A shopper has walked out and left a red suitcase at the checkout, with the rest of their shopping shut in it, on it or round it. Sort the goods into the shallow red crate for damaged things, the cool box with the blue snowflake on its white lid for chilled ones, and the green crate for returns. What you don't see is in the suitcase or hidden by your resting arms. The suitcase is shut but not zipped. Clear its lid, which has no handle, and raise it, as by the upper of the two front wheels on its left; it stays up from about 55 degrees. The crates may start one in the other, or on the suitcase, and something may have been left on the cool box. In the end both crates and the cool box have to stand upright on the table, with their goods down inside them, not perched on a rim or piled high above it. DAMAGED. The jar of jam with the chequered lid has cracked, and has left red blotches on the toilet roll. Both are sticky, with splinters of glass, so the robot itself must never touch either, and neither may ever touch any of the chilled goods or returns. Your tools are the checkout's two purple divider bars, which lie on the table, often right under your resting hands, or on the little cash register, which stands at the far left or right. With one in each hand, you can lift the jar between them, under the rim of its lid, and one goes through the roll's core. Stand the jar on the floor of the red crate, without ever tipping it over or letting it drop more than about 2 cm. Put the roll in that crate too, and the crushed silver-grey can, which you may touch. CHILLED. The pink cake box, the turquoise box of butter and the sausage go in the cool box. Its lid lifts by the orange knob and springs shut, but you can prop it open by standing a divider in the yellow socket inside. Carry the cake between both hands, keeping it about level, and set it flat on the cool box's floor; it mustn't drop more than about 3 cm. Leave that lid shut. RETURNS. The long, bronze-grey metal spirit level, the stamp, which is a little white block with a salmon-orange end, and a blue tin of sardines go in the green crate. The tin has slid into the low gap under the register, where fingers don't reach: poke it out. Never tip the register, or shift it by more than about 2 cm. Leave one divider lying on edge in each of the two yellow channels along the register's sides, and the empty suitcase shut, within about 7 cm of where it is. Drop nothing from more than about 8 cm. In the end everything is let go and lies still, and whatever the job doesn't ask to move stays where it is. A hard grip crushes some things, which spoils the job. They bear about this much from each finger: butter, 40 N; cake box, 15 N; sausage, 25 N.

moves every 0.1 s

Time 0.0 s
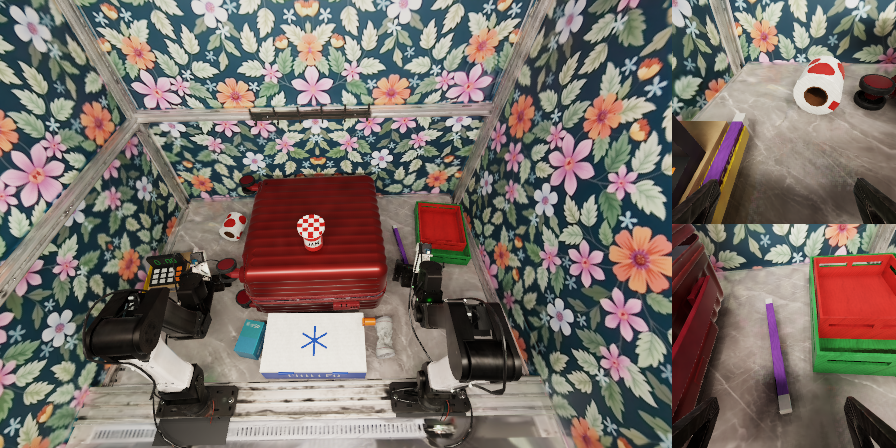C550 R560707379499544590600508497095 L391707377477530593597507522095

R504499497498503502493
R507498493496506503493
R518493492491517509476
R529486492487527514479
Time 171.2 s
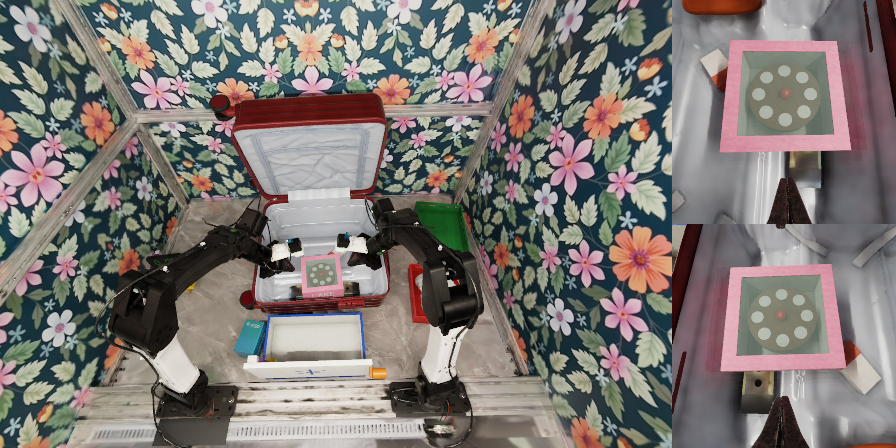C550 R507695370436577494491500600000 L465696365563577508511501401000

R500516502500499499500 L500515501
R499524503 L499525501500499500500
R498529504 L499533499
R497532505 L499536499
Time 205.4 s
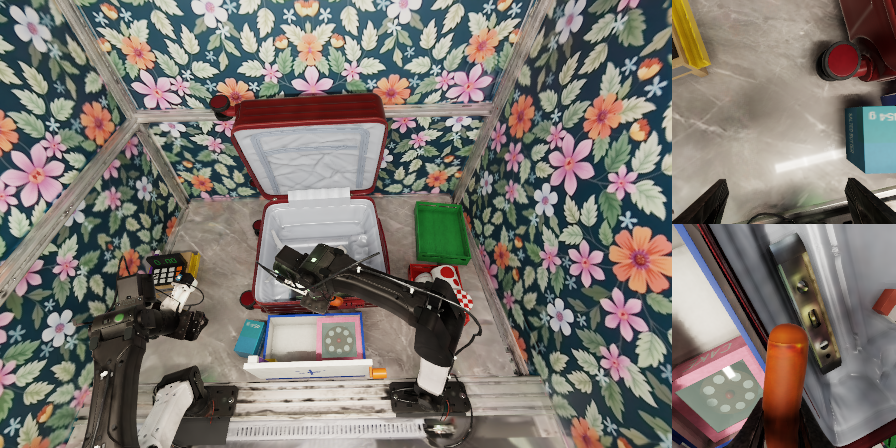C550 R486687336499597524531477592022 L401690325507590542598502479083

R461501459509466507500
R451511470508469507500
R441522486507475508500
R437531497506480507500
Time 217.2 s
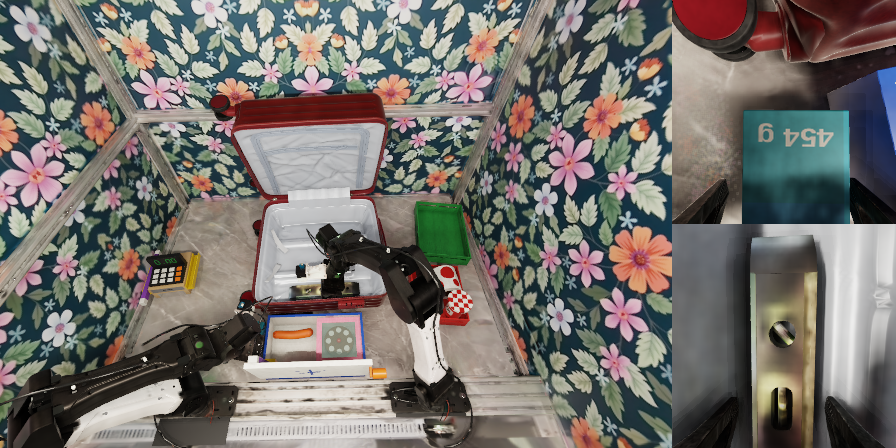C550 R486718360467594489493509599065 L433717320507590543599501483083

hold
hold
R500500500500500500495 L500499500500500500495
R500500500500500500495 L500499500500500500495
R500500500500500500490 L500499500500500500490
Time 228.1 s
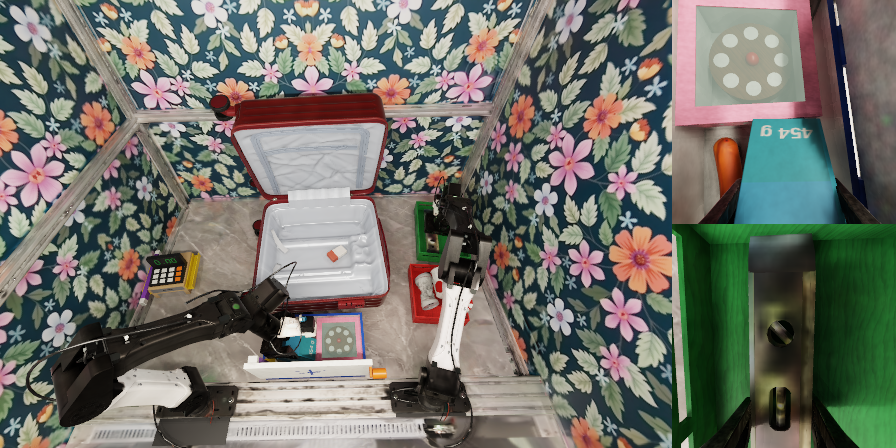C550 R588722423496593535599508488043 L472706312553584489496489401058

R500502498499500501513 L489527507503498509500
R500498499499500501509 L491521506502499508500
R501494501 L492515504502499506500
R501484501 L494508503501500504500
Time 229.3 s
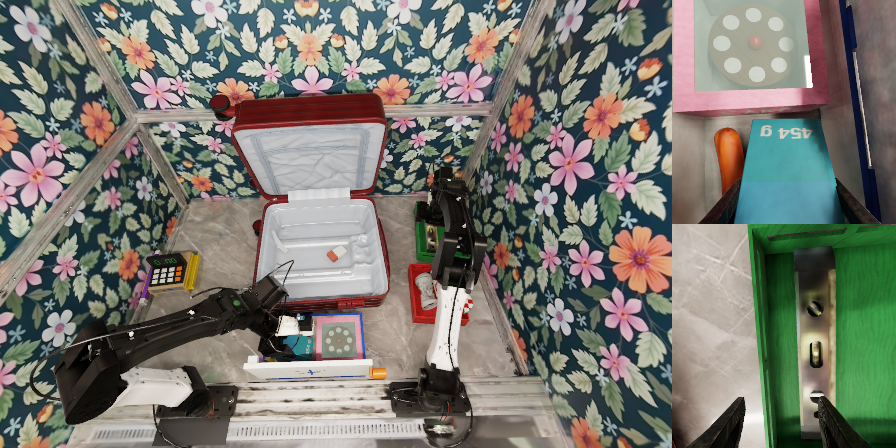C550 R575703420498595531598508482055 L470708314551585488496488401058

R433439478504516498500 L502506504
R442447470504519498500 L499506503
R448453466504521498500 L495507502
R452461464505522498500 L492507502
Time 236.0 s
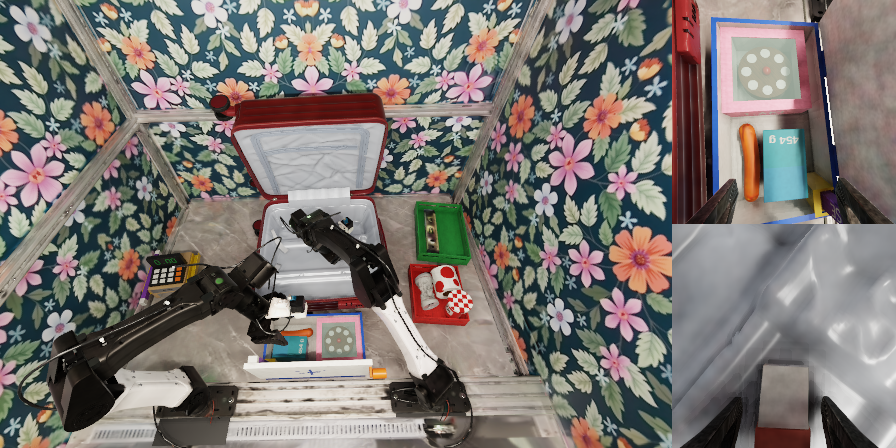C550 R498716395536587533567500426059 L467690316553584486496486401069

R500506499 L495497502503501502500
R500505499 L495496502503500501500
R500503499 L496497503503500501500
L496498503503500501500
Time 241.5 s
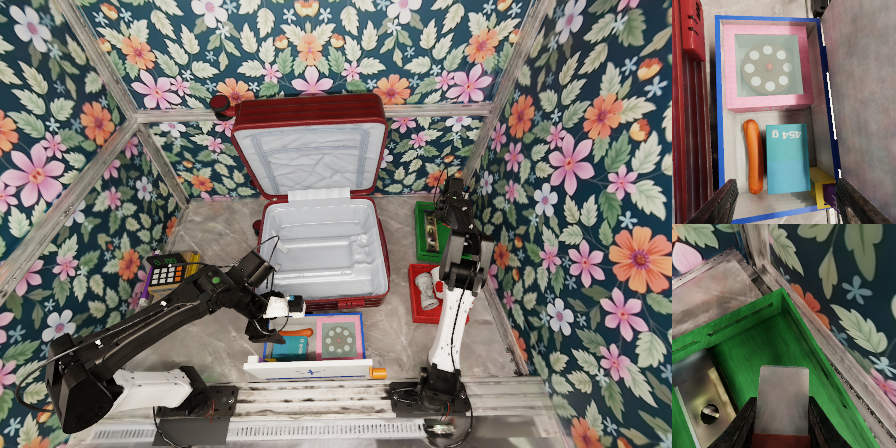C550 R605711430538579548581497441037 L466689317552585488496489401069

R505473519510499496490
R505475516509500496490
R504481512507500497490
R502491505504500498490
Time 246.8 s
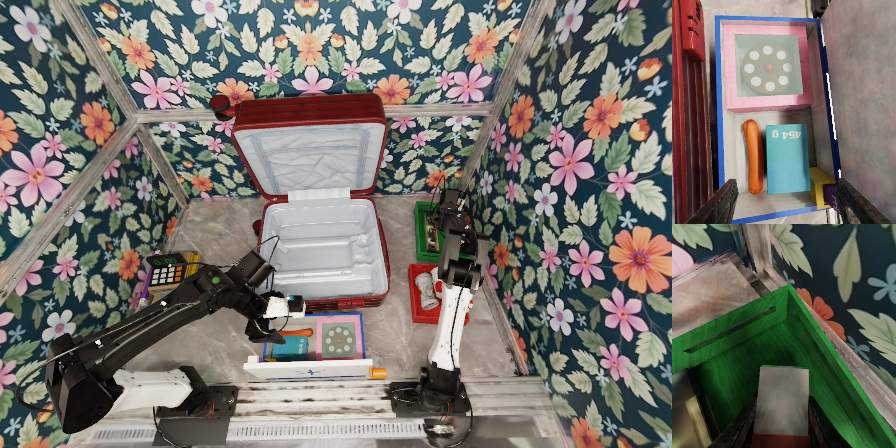C550 R607721434541573554580500440037 L466689317552585488496489401069

R500497500
R500498500
hold
hold
hold
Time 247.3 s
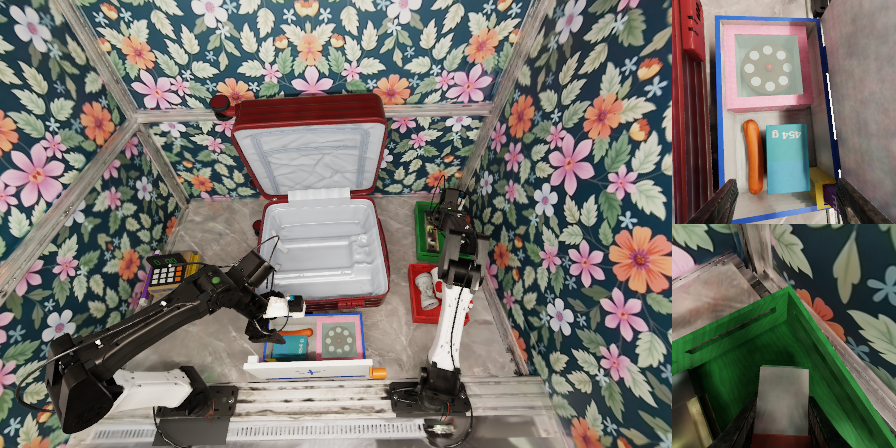C550 R607721434541573554580500440037 L466689317552585488496489401069

R500499500500500500514
R500498500501500500514
R500498500501500500513
hold
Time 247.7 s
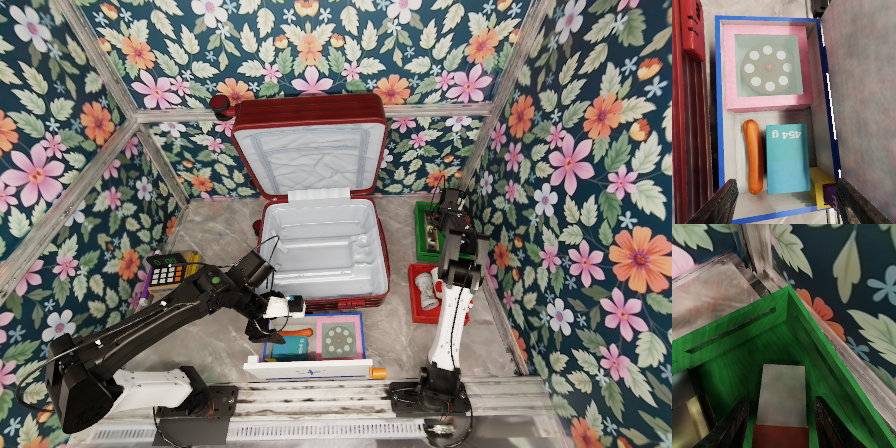C550 R607721434541573554580500440049 L466689317552585488496489401069

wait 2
R500495500
R500491500
R500481500
R499471500
R500462500
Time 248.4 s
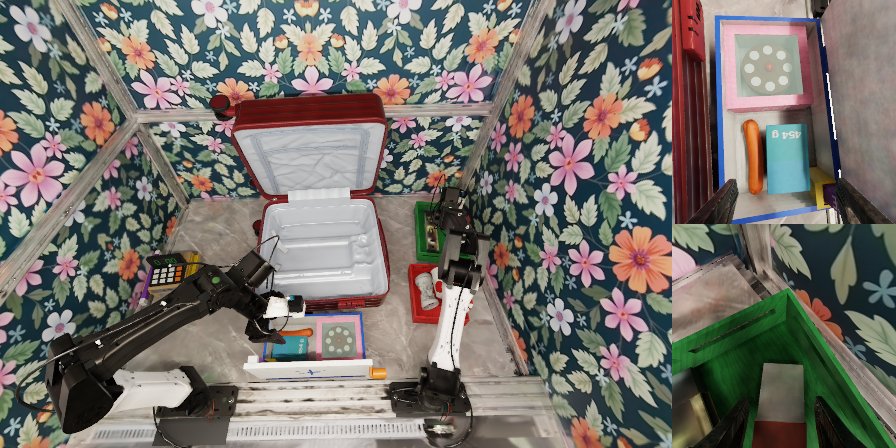C550 R607718434541574554580499440049 L466689317552585488496489401069

R500456501
R489447495499495500500
R479443488497490501500
R462439479495482502500
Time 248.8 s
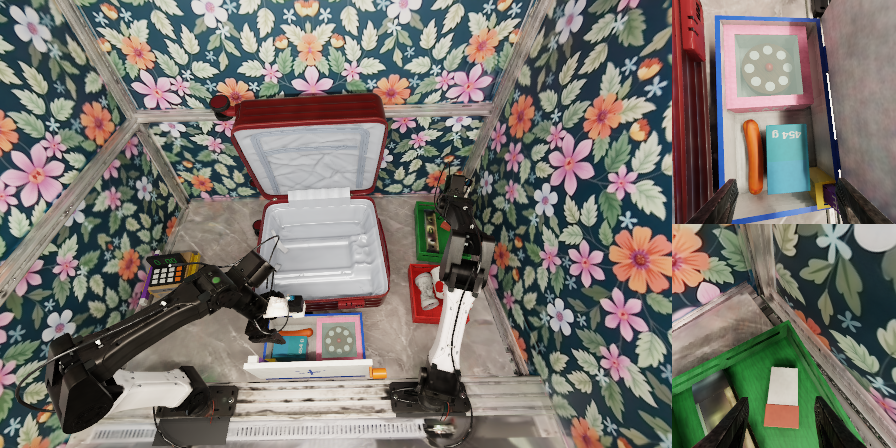C550 R606702433540573556582500442049 L466689317552585488496489401069

R450435475494476502500
R441440467494471502500
R439451460491470502500
R439465453489469502500
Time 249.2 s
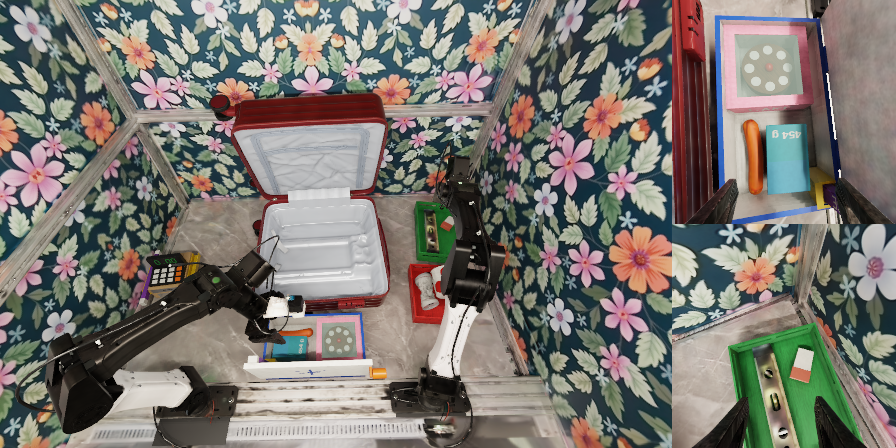C550 R591676424525572565593501463049 L466689317552585488496489401069

R441470451489469502500
R441475446490469502500
R441475443491468502500
R442476439492468502500
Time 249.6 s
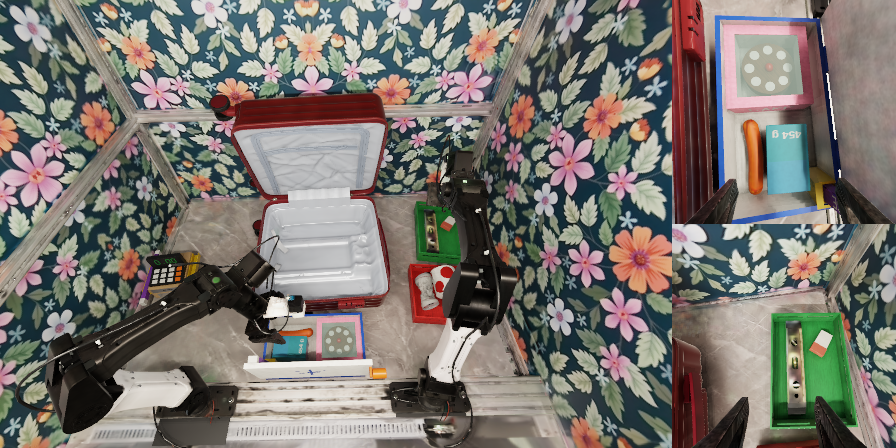C550 R576661409508574567599499489049 L466689317552585488496489401069

R443477437493468502500
R445482433494469502500
R446485431494469503500
R447489429494469503500
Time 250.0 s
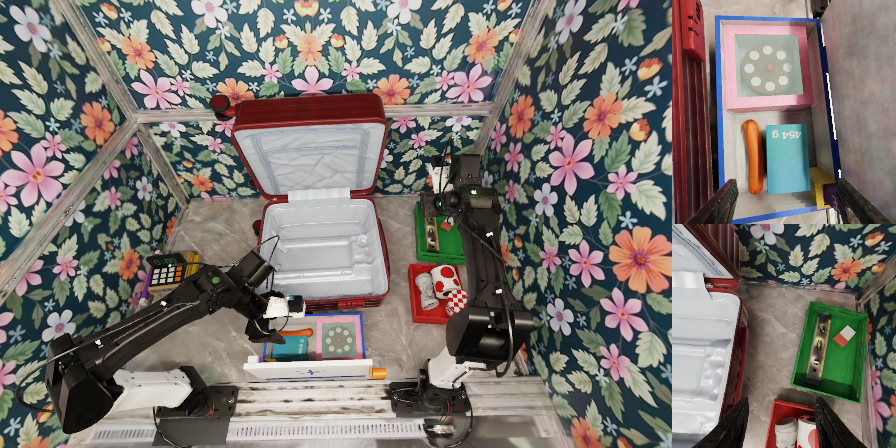C550 R562649389490573568599499516049 L466689317552585488496489401069

R448490428495469503500
R450495426495469503500
R452498424495469503500
R454501422496469503500
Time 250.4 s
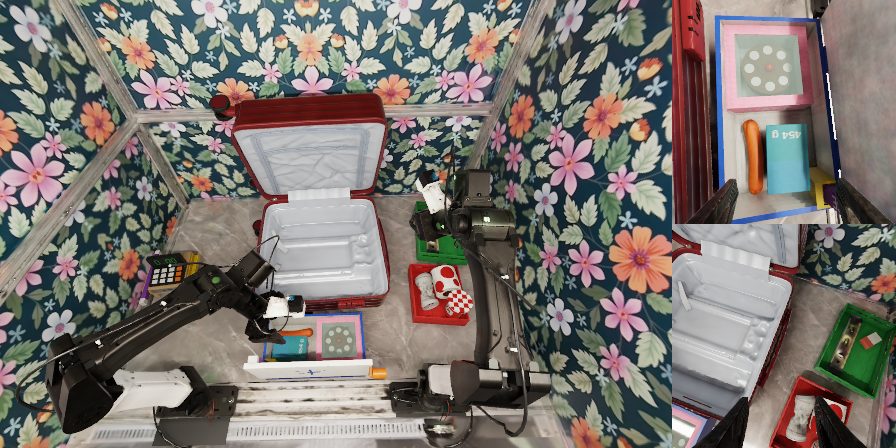C550 R549641366472571565591498541049 L466689317552585488496489401069

R455503421496469504500
R457507419497469504500
R459508419497469505500
R460517421494468503500
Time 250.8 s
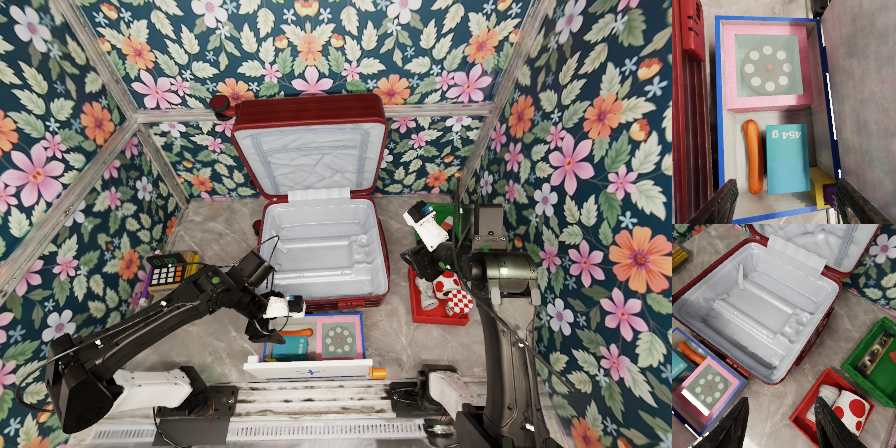C550 R539638341455567560577495563049 L466689317552585488496489401069

R460523423491467502500
R458536428484465499500
R459545433478464495500
R467554434475464488500
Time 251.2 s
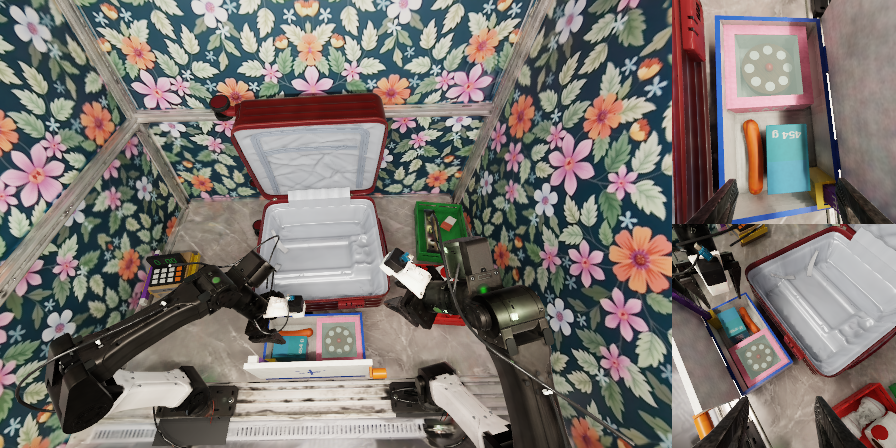C550 R526645317438571533546499589049 L466689317552585488496489401069

R479558435476467480500
R497560436482468473500
R509560437487468468500
R514557453493476471496 L503493498503500499500
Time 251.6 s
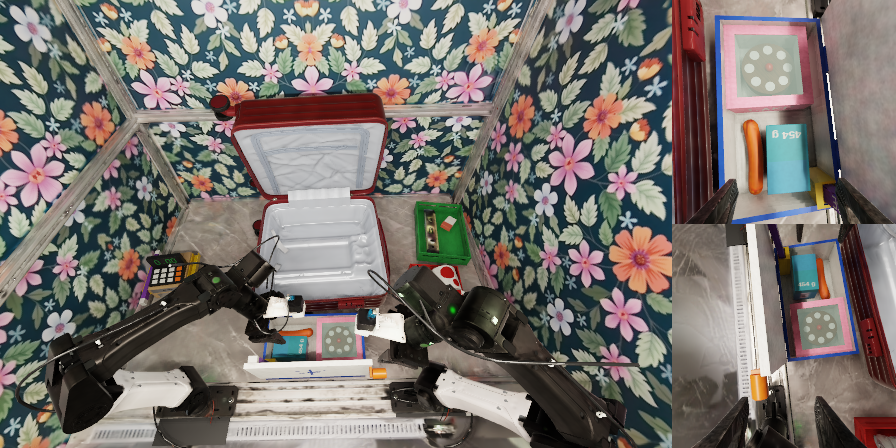C550 R521659298447585500509505599049 L466689317552585488496489401069

R515553467496483475500 L507486496505500497500
R508547485498495483500 L515465489511499492492
R499541495499501489500 L521447484515498488492
R494531499499503494500 L513438478517496483489
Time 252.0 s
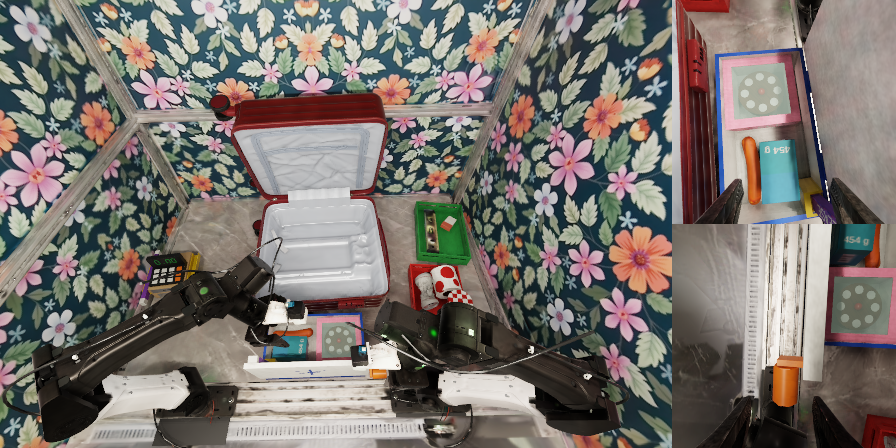C550 R524674289465593492493506600046 L470681312557582492492496400062

R492522500498503497500 L502439476515493481493
R494513500498502498500 L481454474512491481491
R497509499498501497500 L469465472510491481494
R499508498497500496467 L455486472507491480491
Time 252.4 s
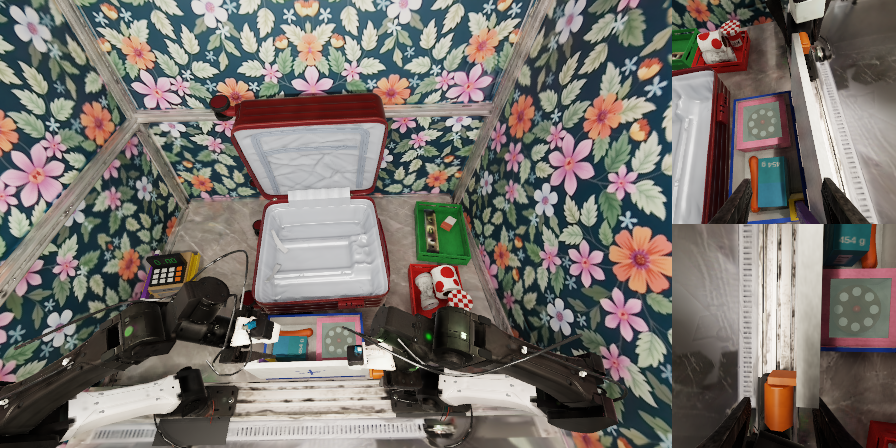C550 R521677290463593494496505600039 L465660298577563505494515401048

R501508497497499495467 L449501473506492480494
R501509496497499495483 L459510484504492483495
R501509498498499495493 L472511492502493487500
R502510494497499495493 L489509503500493494500
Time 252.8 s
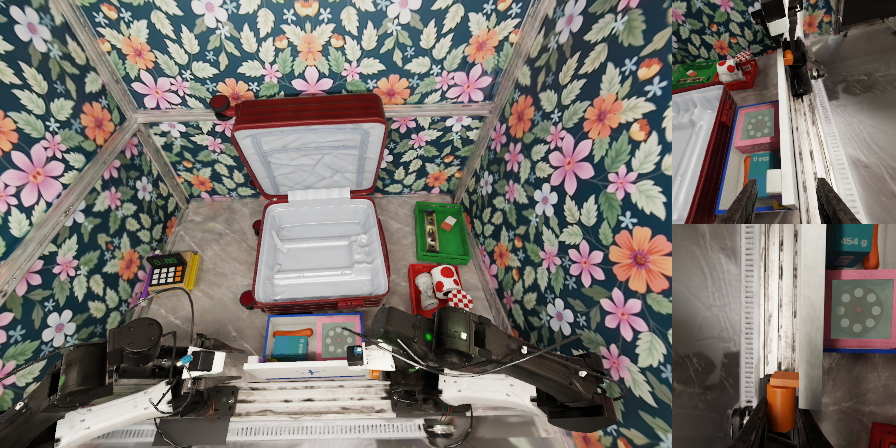C550 R521677290463593493496506600021 L451661289589545510500521402042

R503512489496499495493 L498506506500494498500
R504515482495499494490 L502503508500495500500
R505518477494499494490 L503502508500495500500
R505518479495500495490 L503502509501495500500
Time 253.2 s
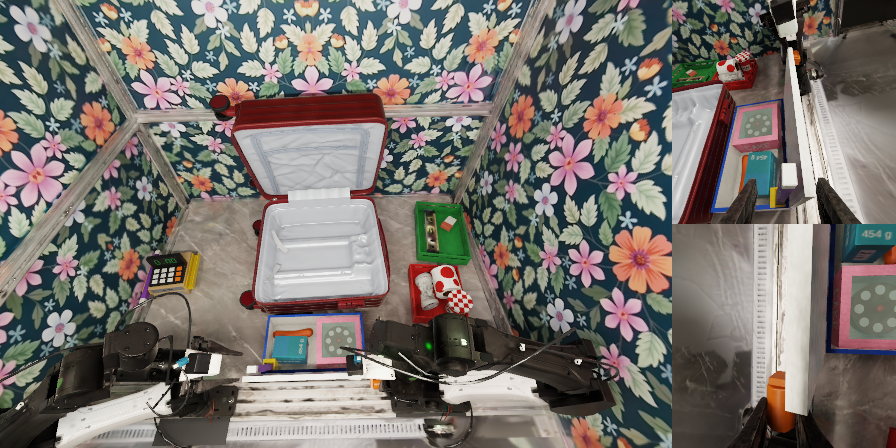C550 R521679285464593489495510599021 L450661288589545509500520402042

R505517483496500495490 L503502508501495500500
R505513491498500495490 L503501508501496500500
R505509496499500495490 L503498505
R505507499500500496490 L502497504
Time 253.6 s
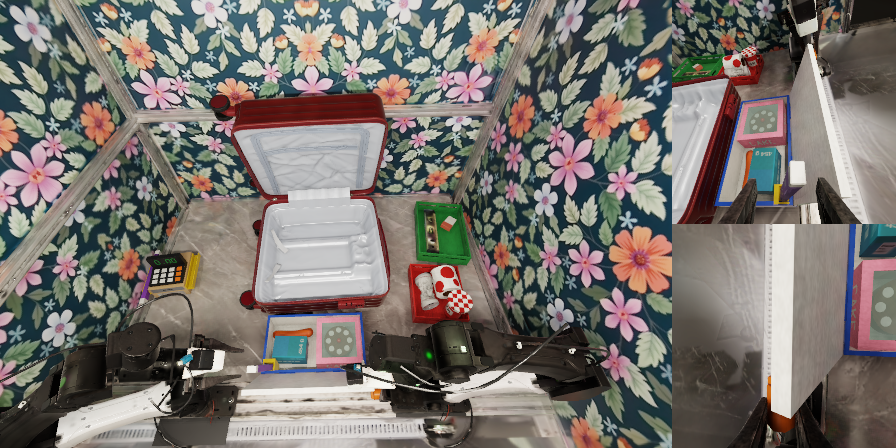C550 R521682281465592485495515599021 L450663290588546513505520402042

R505507500500499496490 L502498501
R505507500500499496490 L502499500
R505507500500499496490
R505506500501499496490 L501501498
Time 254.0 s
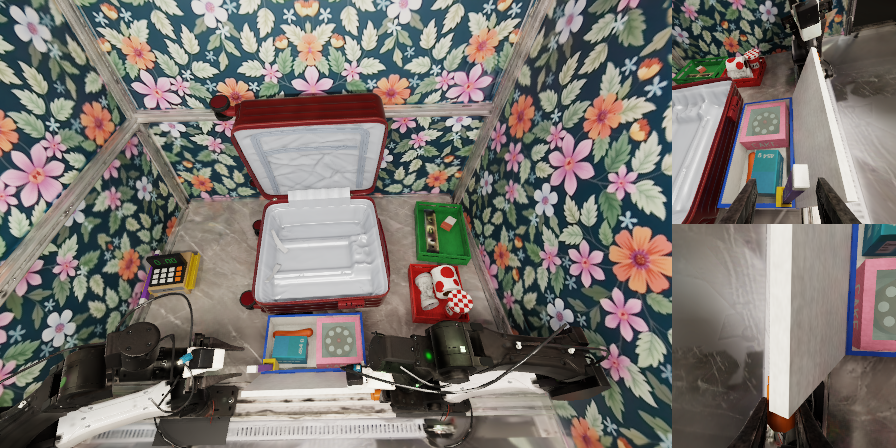C550 R521682280465592484495516599021 L450662291588545515506521402042

R505506501501499496490 L501501498
R505505502502500496490
R505505502502500496490
R505505502502500496490
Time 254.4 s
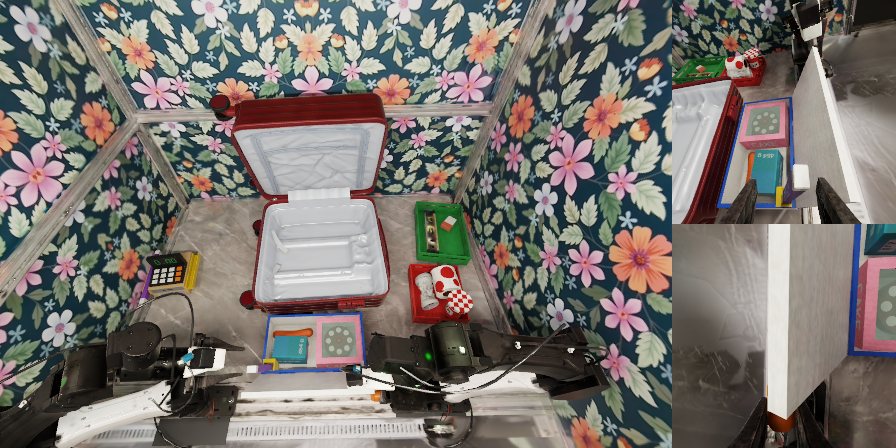C550 R522682280465592483495516599021 L451662291588545515506521402042

R505504503502500497490 L501501498
R505504503502500497490 L502502497501501500500
R505504503502500497490 L504504498
R505504503502500497490 L504504501502497500500
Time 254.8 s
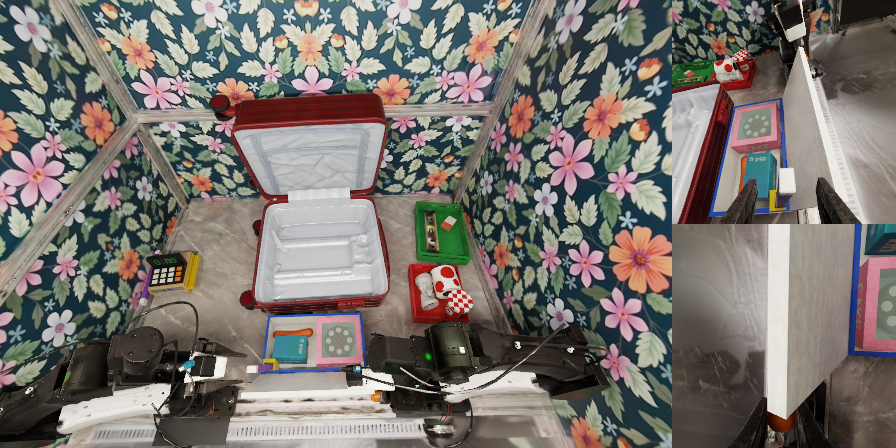C550 R522682280465592483495516599021 L452663288588546509499521402042

R505504503502500497490 L504503505503493500500
R505504503502500497490 L504502507503492500500
R505504503502500497490 L505502511503490499500
R505504503502500497490 L504505516503487499500
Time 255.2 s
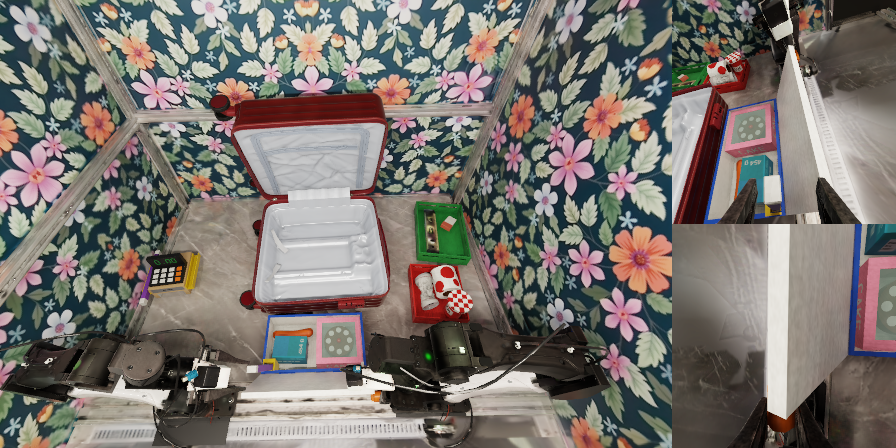C550 R522682280465592483495516599021 L453665285588547508496524403042

R505504503502500497490 L504508513502490499500
R505504503502500497490 L503511512502492499500
R505504503502500497490 L502513514501493498500
R505504503502500497490 L500513513501495498500
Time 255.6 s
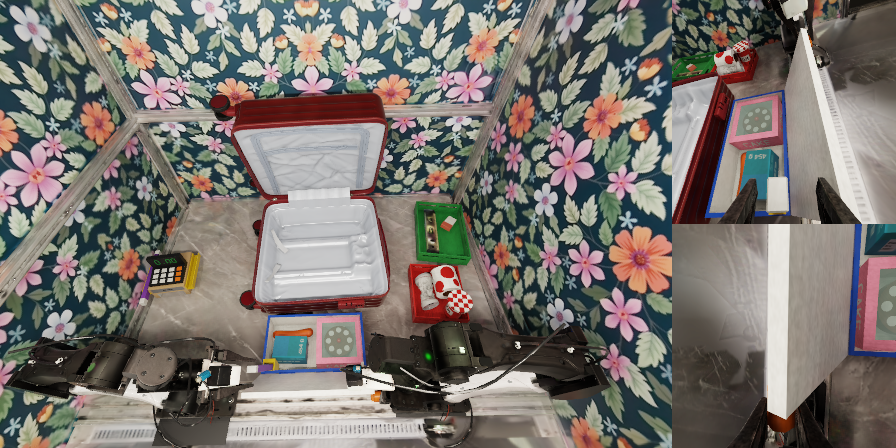C550 R522682280465592483495516599021 L455671289586549515503526403042

R505504503502500497490 L500510509501498496500
R505504503502500497490 L500505502501501496500
R505504503502500497490 L501502498501503496500
R505504503502500497490 L500497498501502497500
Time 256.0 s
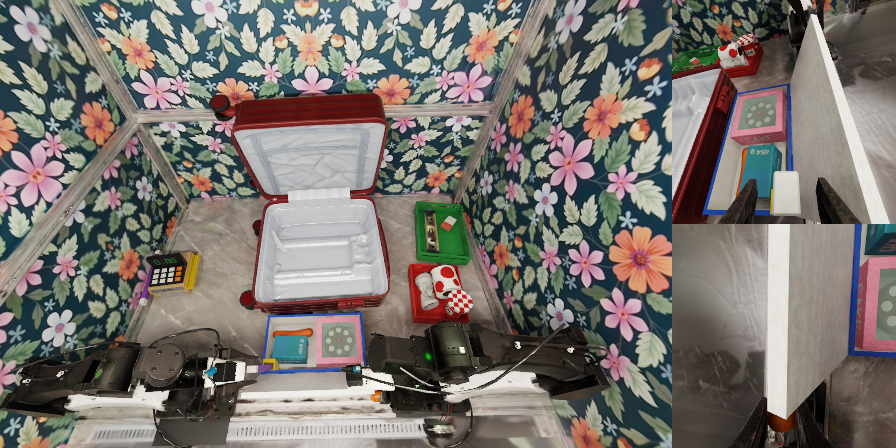C550 R522682280465592483495516599021 L455675290586548517504526403042

R505504503502500497490 L499496499501502497500
R505504503502500497490 L499495501501501497500
R505504503502500497490 L499495501
R505504503502500497490 L498495500501500497495
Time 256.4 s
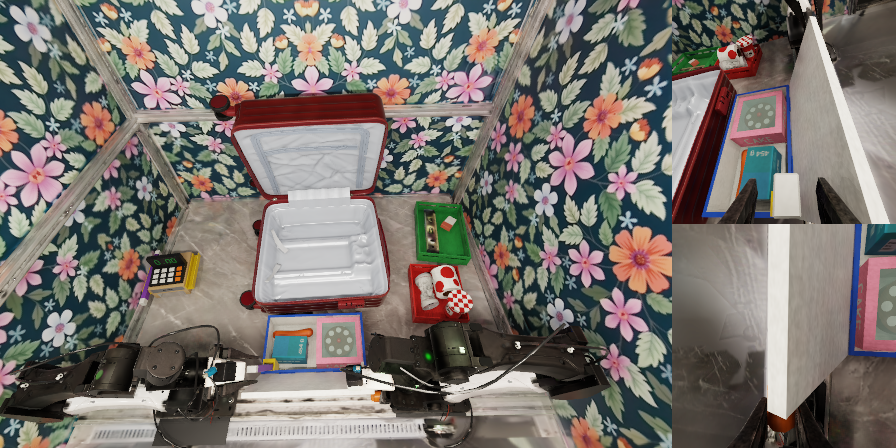C550 R522682280465592483495516599021 L455675290586548516504526403041

R505504503502500497490 L498496499501501497495
R505504503502500497490 L498497501501500498494
R505504503502500497490 L499499502501499499494
R505504503502500497490 L500500501500499500494
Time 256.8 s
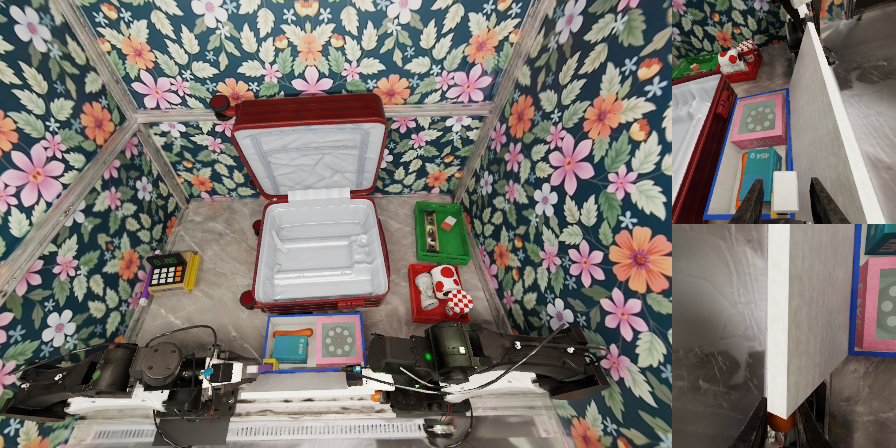C550 R522682280465592483495516599021 L455674290588546516503526404032

R505504503502500497490 L500500501500499500494
R505504503502500497490 L500500501500499500494
R505504503502500497490 L500500501500499500494
R505504503502500497490 L500500501500499500494
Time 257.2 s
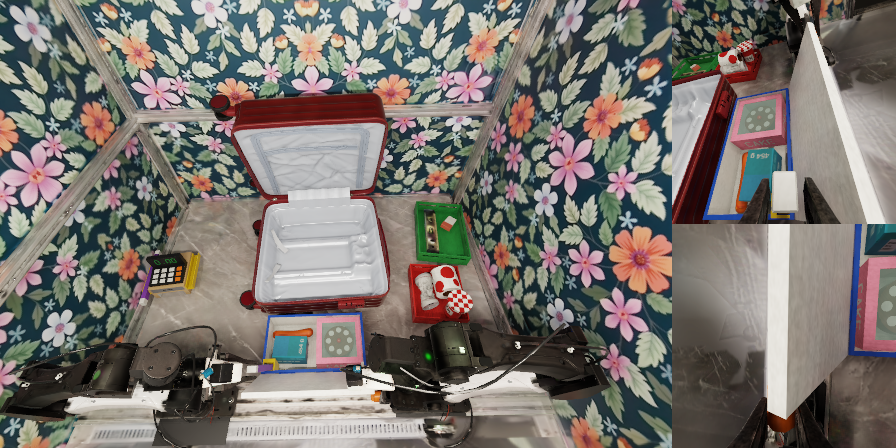C550 R522682280465592483495516599021 L455674290588546516503526404023

R505504503502500497490 L500500501500499500494
R505504503502500497490 L500500501500499500494
R505504503502500497490 L500500500499500500494
R505504503502500497490 L500500500499500500494
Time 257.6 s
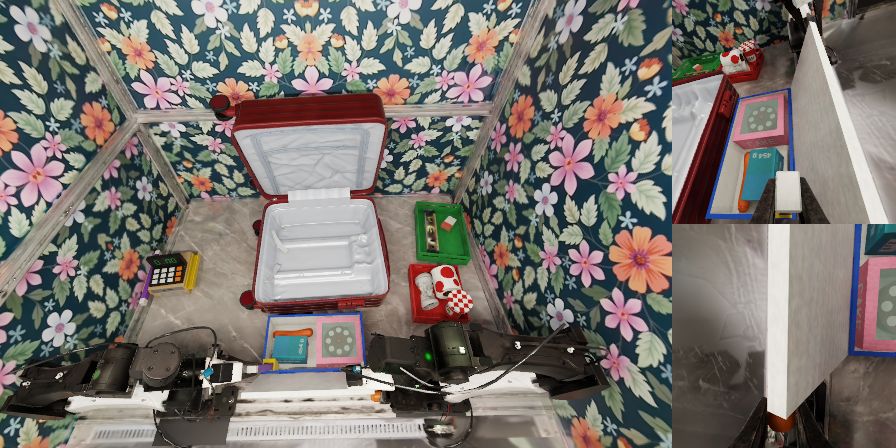C550 R522682280465592483495516599021 L455674290587545517504527404016

R505504503502500497490 L500500499499500500494
R505504503502500497490 L500500498499501500495
R505504503502500497490 L500500499499501500495
R505504503502500497490 L500500500500500500495
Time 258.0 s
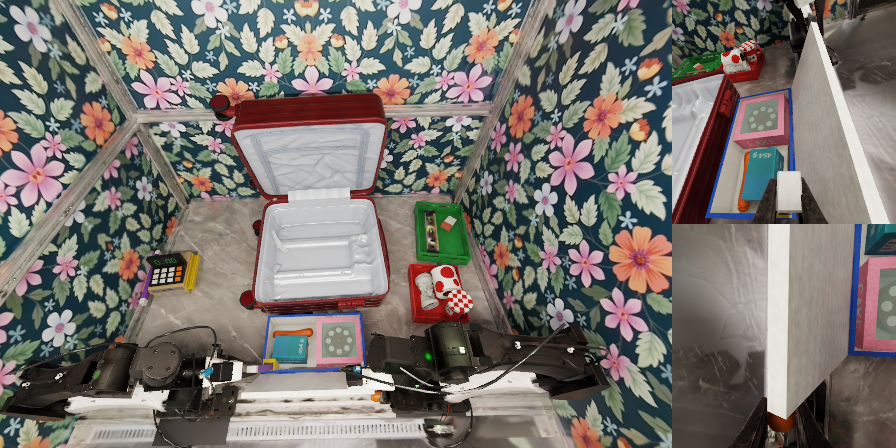C550 R522682280465592483495516599021 L455674291587545517505527404014

R505504503502500497490 L500500499499501500507
R505504503502500497490 L500500501
R505504503502500497490 L500501503497501501500
R505504503502500497490 L500501504496502501500
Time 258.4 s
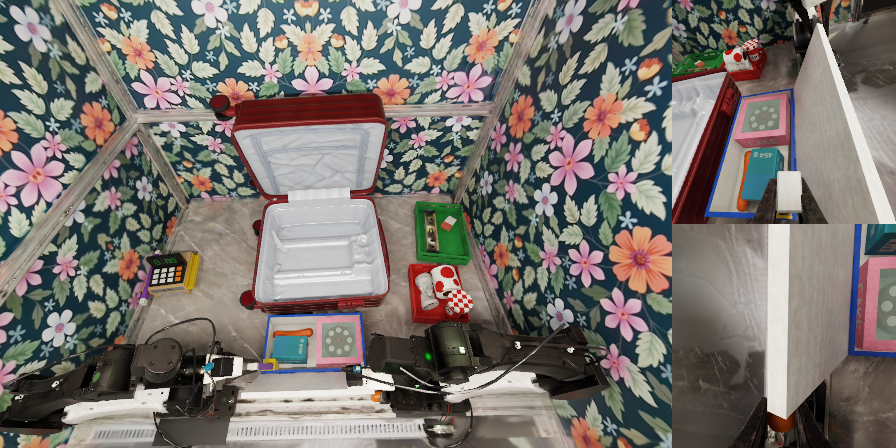C550 R522682280465592483495516599021 L455673292588545518508523403014

R505504503502500497490 L500502501497504501500
R505504503502500497490 L500502498498506502500
R505504503502500497490 L501503496500506503500
R505504503502500497490 L501503496500505503500
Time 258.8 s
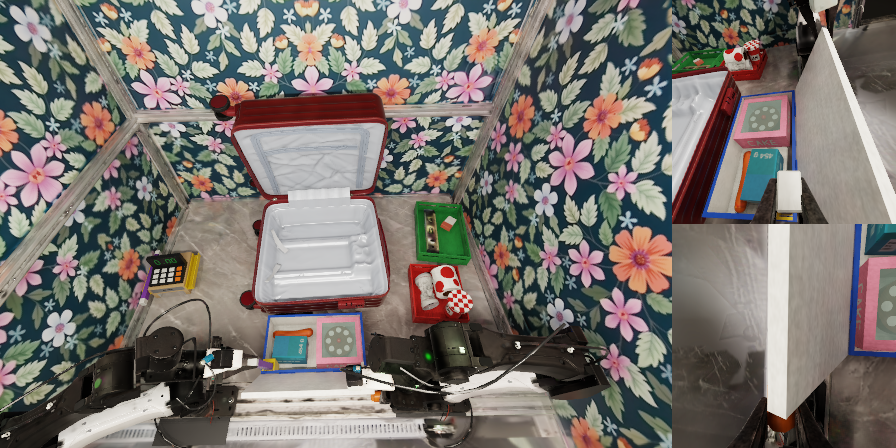C550 R522682280465592483495516599021 L455673294588544516508520402014

R505504503502500497490 L500504496501504503500
R505504503502500497490 L500503497500502503500
R505504503502500497490 L500503497500502503500
R505504503502500497490 L500503498500501503500
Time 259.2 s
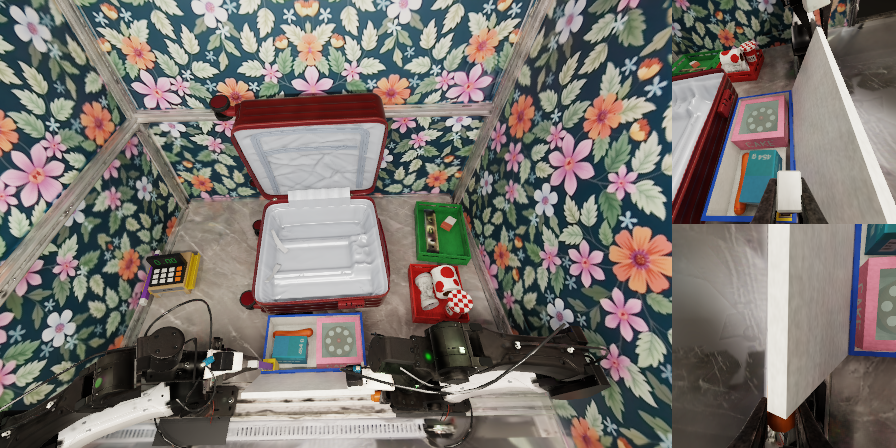C550 R522682280465592483495516599021 L455673293588545514505521402014

R505504503502500497490 L499503500
R505504503502500497490 L499503500
R505504503502500497490 L498503500
R505504503502500497490 L498503500
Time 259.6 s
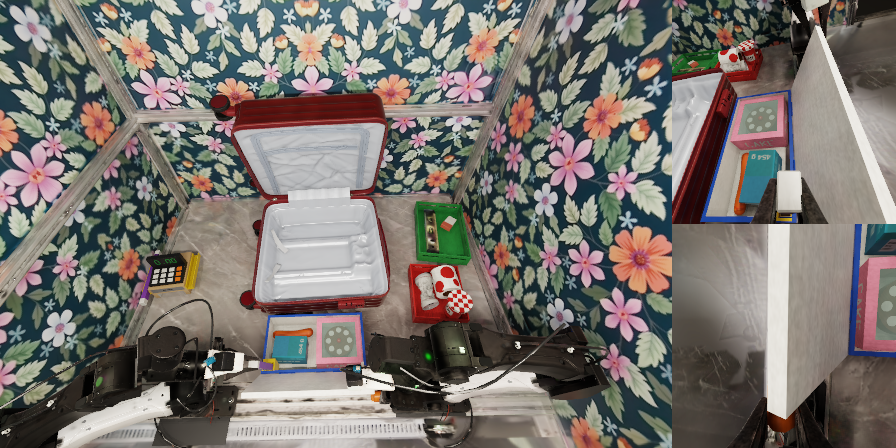C550 R522682280465592483495516599021 L455673293588545514505521402014

R505504503502500497490 L498503500
R505504503502500497490 L498502500
R505504503502500497490 L498502500
R505504503502500497490 L498502500
R505504503502500497490 L499502500
R505504503502500497490 L499502500
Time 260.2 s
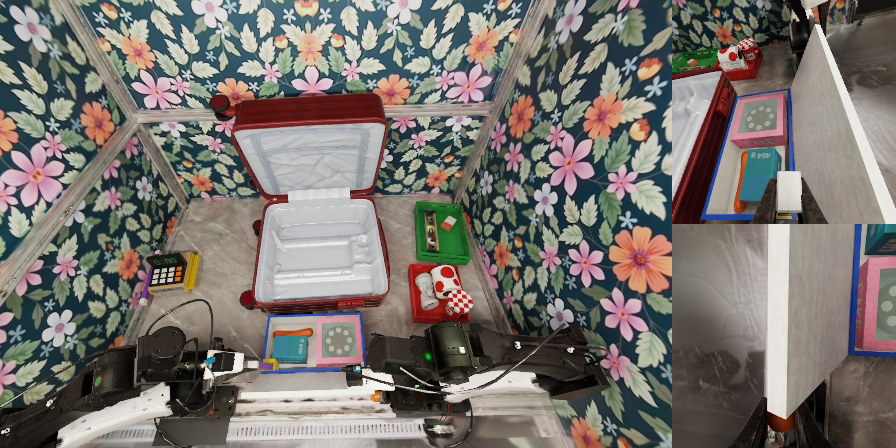C550 R522682280465592483495516599021 L455673293588546514504521402014

R505504503502500497490 L499502501
R505504503502500497490 L499502501
R505504503502500497490
R505504503502500497490 L500502500
R505504503502500497490
R505504503502500497490
R505504503502500497490
R505504503502500497490
R505504503502500497490
R505504503502500497490
R505504503502500497490
R505504503502500497490 L500501499
R505504503502500497490 L500499499
R505504503502500497490 L500496498
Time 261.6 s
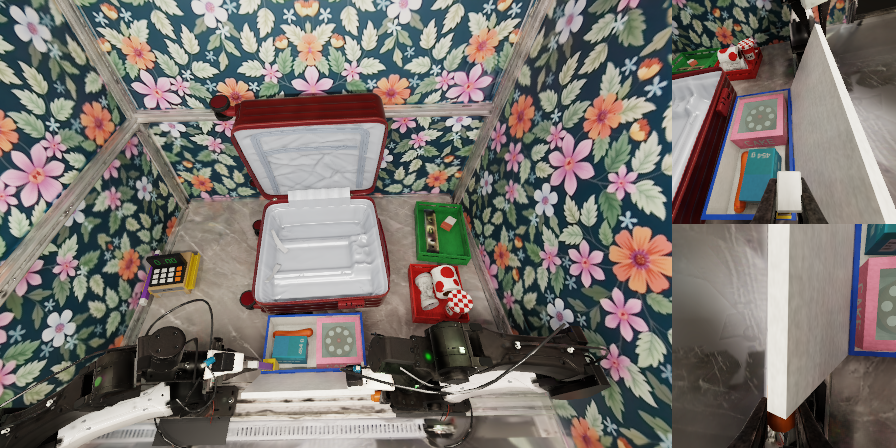C550 R522682280465592483495516599021 L455673293588546514504521402014

R505504503502500497490 L499493499
R505504503502500497490 L499492499
R505504503502500497490 L500489499
R505504503502500497490 L500486499
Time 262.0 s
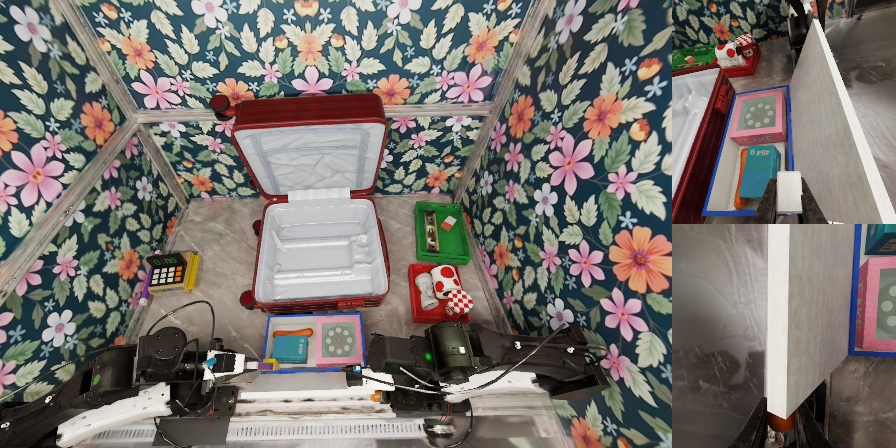C550 R522682280465592483495516599021 L455673292586549514503521402014

R505504503502500497490 L500484499
R505504503502500497490 L501481499499499496500
R505504503502500497490 L501478498499500495500
R505504503502500497490 L502476497499500494500
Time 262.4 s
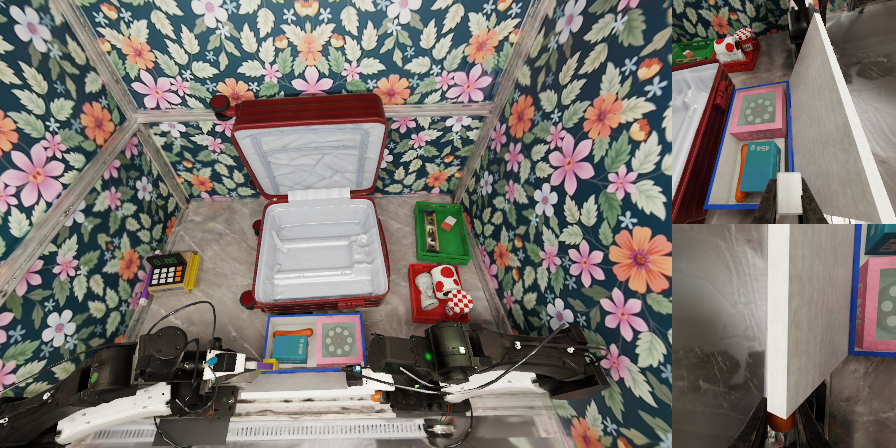C550 R522682280465592483495516599021 L454673292584552514503521402014

R505504503502500497490 L503474497499500493500
R505504503502500497490 L503474496500500493500
R505504503502500497490 L504474497499500493500
R505504503502500497490 L504472497499500492500
